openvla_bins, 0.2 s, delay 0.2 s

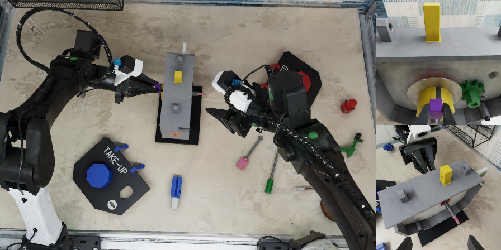R 68 -54 803, -72 -29 63, 53 -82 23, 57. L -88 -97 911, 97 16 19, -10 95 -30, 11. Camera 1002, 1 -30 -95

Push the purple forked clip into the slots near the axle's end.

128 128 128 128 128 128 157 128 128 128 128 128 128 0
